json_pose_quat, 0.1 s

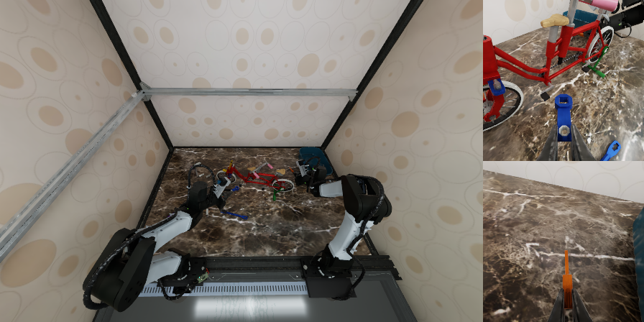R 475 -283 48, 81 29 -52, 36 -93 4, 9. L 300 109 137, 57 -73 -39, -77 -63 5, 14. Camera -55 63 793, 65 -1 -76, -1 -100 1
{"right": {"position": [0.475, -0.283, 0.048], "rotation": [0.073, -0.854, -0.171, -0.486], "gripper": 0.009}, "left": {"position": [0.300, 0.109, 0.137], "rotation": [0.257, 0.759, -0.344, 0.489], "gripper": 0.014}}

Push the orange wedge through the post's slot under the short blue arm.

{"right": {"position": [0.474, -0.283, 0.048], "rotation": [0.073, -0.854, -0.171, -0.487], "gripper": 0.000}, "left": {"position": [0.325, 0.093, 0.138], "rotation": [0.200, 0.694, -0.383, 0.577], "gripper": 0.000}}
